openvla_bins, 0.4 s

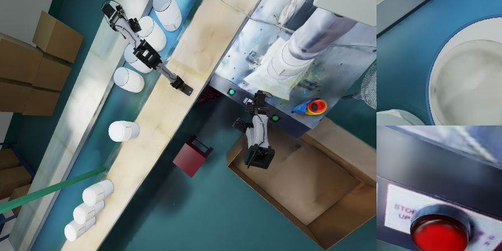R 459 -134 874, 33 -26 90, 93 27 -26, 0. L -387 -676 864, 0 -51 86, 93 -32 -19, 91. Camera 968, -28 2 -96

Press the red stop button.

129 128 129 128 128 128 0 128 128 127 129 128 128 255
